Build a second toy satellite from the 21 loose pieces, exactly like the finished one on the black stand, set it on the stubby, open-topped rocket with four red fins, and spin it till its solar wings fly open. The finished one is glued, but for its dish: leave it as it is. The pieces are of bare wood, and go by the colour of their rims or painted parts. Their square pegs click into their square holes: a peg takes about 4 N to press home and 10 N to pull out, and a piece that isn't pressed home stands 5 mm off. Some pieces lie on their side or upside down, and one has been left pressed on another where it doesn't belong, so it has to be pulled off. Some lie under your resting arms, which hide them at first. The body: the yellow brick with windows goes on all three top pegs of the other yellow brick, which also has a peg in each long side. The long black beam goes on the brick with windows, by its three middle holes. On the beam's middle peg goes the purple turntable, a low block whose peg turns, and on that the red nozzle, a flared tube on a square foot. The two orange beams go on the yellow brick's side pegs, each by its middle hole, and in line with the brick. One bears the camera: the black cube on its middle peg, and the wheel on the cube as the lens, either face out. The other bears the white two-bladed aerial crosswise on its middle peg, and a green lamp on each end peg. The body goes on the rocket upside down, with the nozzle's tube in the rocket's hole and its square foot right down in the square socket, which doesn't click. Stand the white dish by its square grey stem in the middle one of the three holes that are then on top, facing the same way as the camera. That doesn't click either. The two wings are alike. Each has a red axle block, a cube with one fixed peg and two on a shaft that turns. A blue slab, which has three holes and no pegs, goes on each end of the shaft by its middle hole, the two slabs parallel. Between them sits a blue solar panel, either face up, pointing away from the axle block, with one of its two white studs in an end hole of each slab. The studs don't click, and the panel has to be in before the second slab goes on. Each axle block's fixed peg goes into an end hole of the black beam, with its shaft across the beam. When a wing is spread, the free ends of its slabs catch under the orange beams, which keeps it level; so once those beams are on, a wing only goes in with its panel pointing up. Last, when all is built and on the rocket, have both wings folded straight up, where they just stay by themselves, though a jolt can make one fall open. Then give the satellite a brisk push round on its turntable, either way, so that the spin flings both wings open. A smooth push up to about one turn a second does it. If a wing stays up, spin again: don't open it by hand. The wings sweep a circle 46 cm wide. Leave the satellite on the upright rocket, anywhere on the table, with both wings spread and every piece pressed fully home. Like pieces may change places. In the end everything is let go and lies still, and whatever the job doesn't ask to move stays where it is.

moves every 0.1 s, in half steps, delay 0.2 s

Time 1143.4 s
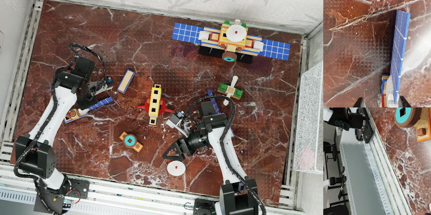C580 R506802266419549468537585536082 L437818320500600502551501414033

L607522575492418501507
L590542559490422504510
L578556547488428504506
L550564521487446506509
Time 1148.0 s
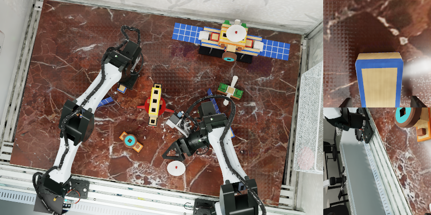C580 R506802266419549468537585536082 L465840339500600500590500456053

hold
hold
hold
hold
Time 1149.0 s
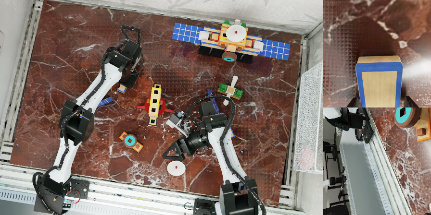C580 R506802266419549468537585536082 L465841339500600500590500456041

L498502500500500500460
L498502498500500500460
L498502498500500500470
L498502498500500500470
L498502498500500500470
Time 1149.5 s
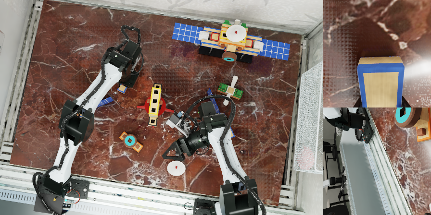C580 R506802266419549468537585536082 L465841339500600500590500456030

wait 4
L498466500502500500490
L498430502504502497490
L485396494503506495490
L474366488505510493490
L450352465503520495490
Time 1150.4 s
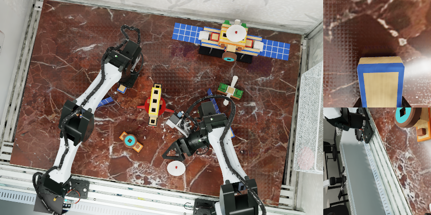C580 R506802266419549468537585536082 L465838339500600500590500456031

L433342450502528498490
L415350436502536500490
L405368424500544502490
L395402413500550502490
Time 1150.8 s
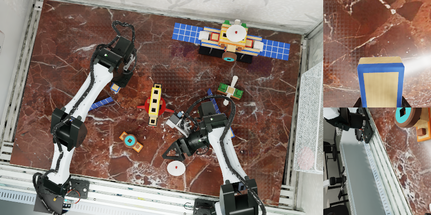C580 R506802266419549468537585536082 L458817334502600502585499447031

L391424414502556502490
L385454411504560499490
L385474413506562499490
L390504418508560499490
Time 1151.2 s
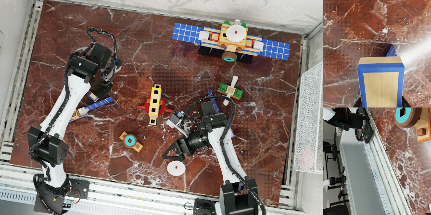C580 R506802266419549468537585536082 L441806319501600499571499430030

L398524427508558499490
L414532444512552498490
L427534461514544498490
L449524486516534500490
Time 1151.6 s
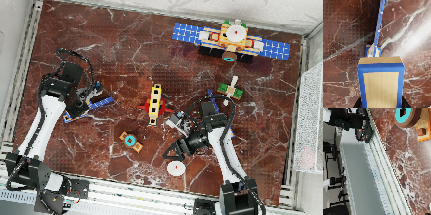C580 R506802266419549468537585536082 L422811303500600496553496415031

L464516502518526499490
L480510513514518500490
L488508514510512500490
L492508513504508501490
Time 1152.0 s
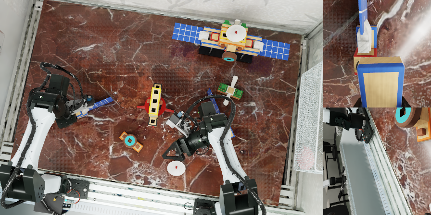C580 R506802266419549468537585536082 L415817299501600499542498409031

L491512509
L491510505
L490508502
L492502503
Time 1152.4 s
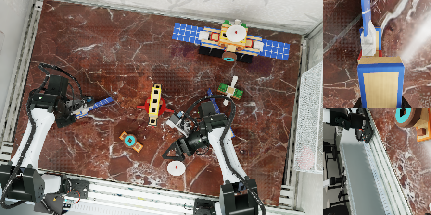C580 R506802266419549468537585536082 L415818300501600500539500408031

L494498503
L494498501
L494498501
L494498501
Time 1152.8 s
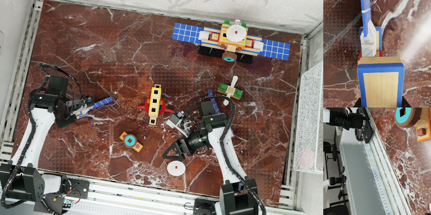C580 R506802266419549468537585536082 L415819300501600501539500408031

L496498501
hold
hold
hold
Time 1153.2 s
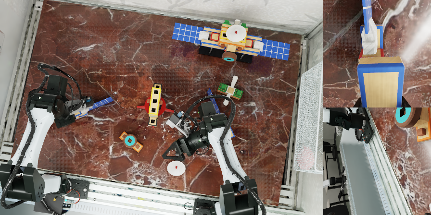C580 R506802266419549468537585536082 L414819300500600501539500408031

L505504507
L509512517
L512518522498500500490
L513520528
L512514526
L512508522506498499490
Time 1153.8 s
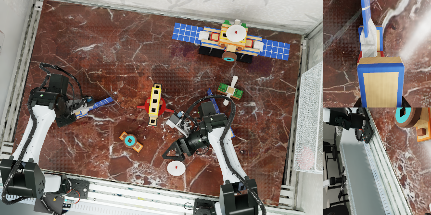C580 R506802266419549468537585537082 L414822301500600497538497408031

L511504519506498499490
L508506513
L508506511
L507504507
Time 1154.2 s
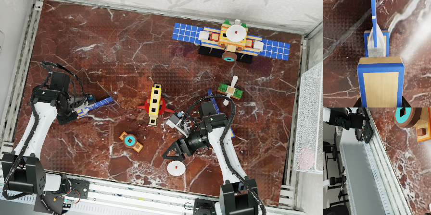C580 R506802266419549468537585537082 L415824303500600498538498408031

L507502505
L509502503
L509502503
L507502503
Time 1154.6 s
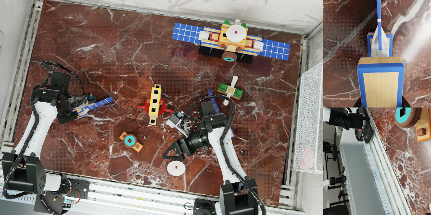C580 R506802266419549468537585537082 L415824304500600499538499408031

L506502501
hold
hold
hold
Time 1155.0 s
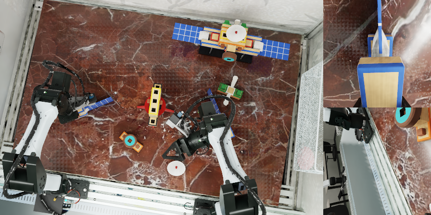C580 R506802266419549468537585537082 L416824304500600499539499408031

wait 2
L500502498
L500504498
L500506498
L499506496498500500490
L499506496496500501490
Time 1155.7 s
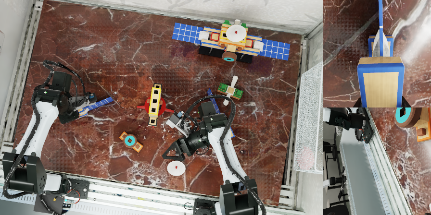C580 R506802266419549468537585537082 L416824304500600499539500408031

L500506498
L500506498
L500504498
L500504498
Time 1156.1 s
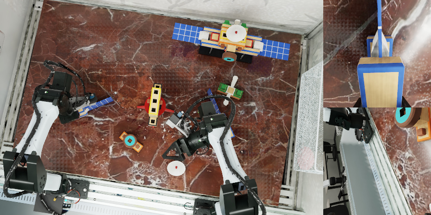C580 R506802266419549468537585537082 L416825304500600498539499408031

L500504498
L500504498
L500504498
L500504498
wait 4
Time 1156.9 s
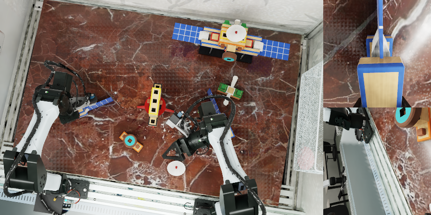C580 R506802266419549468537585537082 L416826304499600498539498408031

L500502498
L500506498504500497490
L501514492500500498490
L500520488496502499490
L499522482492502499490
L498528476488500500490
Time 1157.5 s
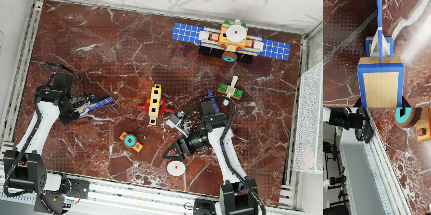C580 R506802266419549468537585537082 L416827304499600498539499408031

L497534470486500500490
L496540464482500501490
L496540464482500501490
L496540464482500501490
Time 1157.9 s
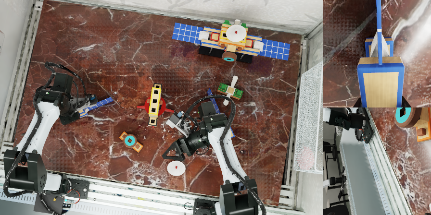C580 R506802266419549468537585537082 L416828304499600499539499408031

L498528474486500500490
L500518484492500499490
L501508492496500499490
L502498502502500498490
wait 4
L500498500502500498517
L502498500502500498517
L502498500502500498516
L502496502
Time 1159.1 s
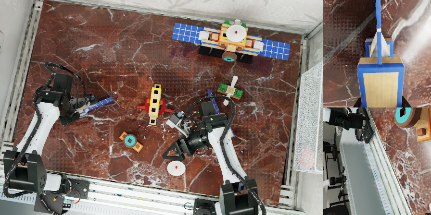C580 R506802266419549468537585537082 L416828303500600499539499408045

L501496504
L500496502
L500496502
R528498508505510495500 L500486498500500500500
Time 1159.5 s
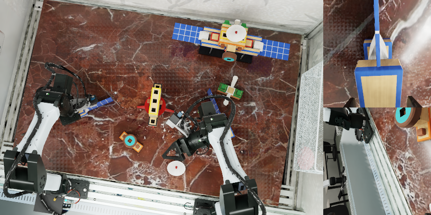C580 R506802266419549468537585537082 L416828304500600499539499408046

R555498518511522490500 L499478494498500502500
R594500532515536479500 L500462490
R615502539518542473500 L502444488
R631506548517544465500 L511428468500494500500
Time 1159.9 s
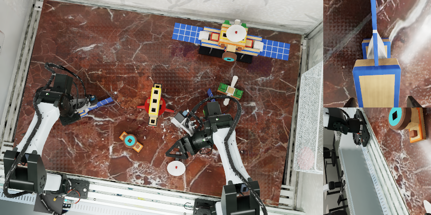C580 R513802269417551479543584535082 L416827303500600498539498408046

R638512552514546461500 L524420444498490498500
R641516551510544458500 L538424405491484497500
R642512555511544456500 L548430379488480498500
R636506556511538456500 L572442379486474498512
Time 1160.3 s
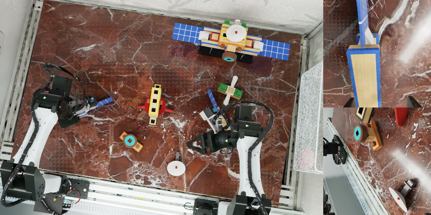C580 R534803277423564504563574525082 L419817297501600500541500409046

R630504553510534458500 L587456385484470499512
R606502542507526465500 L611484404478460501518
R588506535504522471500 L626498422479452505512
R554510522501514480500 L638500436481442507518
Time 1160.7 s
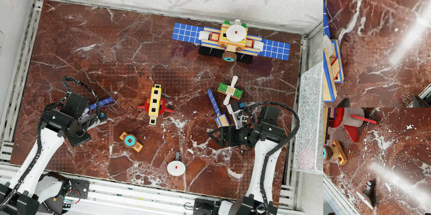C580 R554803285439576521579559515082 L434809280504600496545495411063

R533508515500508486500 L641500444485434508512
R516504512500504490500 L639498442486424512518
R514502510501502492500 L637496442488420516512
R512500510501502494500 L639500444489414520507
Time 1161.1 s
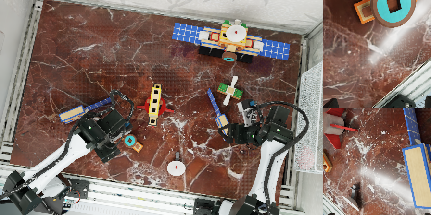C580 R559804286444580523583555511082 L457809269501599488562490422086

R510500513503502493500 L637502444489410522500
R507500509 L636514451492412524500
R505500505 L633522457492416524500
R503500504 L631538470495428521500
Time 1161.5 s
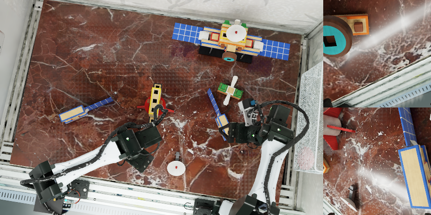C580 R560804287446581524584553510082 L482810260500599483585491449092

L628550480497438519500
L611560487499450518500
L596568491501460518500
L557566491501470518500
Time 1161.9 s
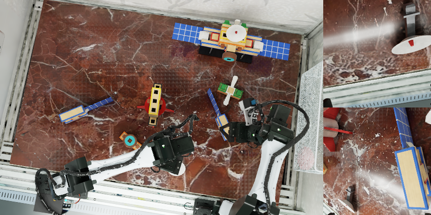C580 R561804288447581524585552510082 L506817256500598481597495476092

L531560489501478518500
L507536491502486514500
L503514495503492508500
L502500498504494501500
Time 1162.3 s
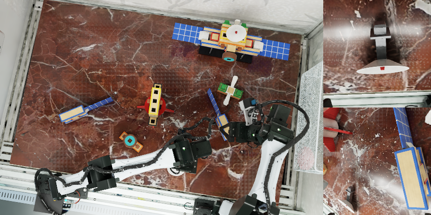C580 R561804288447581524585552510082 L515826254497598480599500487092

L502494498504496499500
L502494498
L498494498
L496494499
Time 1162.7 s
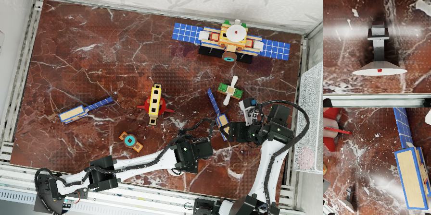C580 R561804288447581524585552510082 L515826254498598480599500489092

L496494499
L496494499
L496494499
L496494499
L496494501
L494494503
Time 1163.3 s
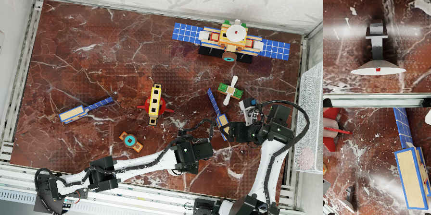C580 R561804288447581524585552510082 L516826253498598480599500489092

L495494505
L494496503
L496500503
hold
